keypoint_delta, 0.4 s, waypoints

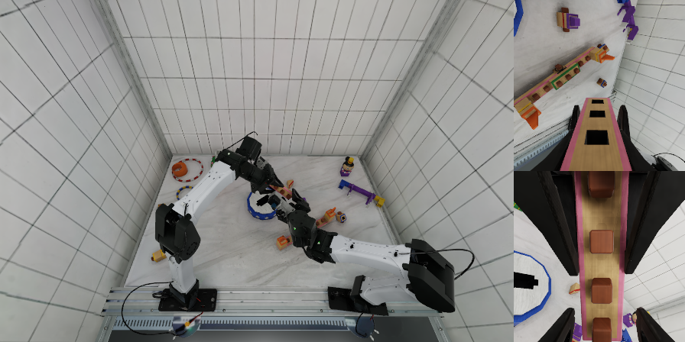R 122 650 432, -10 14 99, 66 -73 17, 52. L 79 621 448, 77 64 -1, 63 -75 17, 31. Camera 893, 0 76 65, 100 0 0

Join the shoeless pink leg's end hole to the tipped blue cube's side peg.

R505498473495510498507493502 L500500500480524495520477505
